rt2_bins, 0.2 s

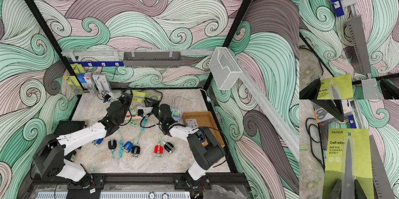R 416 -38 247, 79 61 0, 17 -23 96, 20. L 412 69 310, 99 -14 -2, -2 -31 95, 95. Camera -108 -69 883, 64 1 -77, 0 -100 -1

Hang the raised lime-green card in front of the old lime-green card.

0 130 135 127 128 124 130 218 128 128 128 128 128 128 0
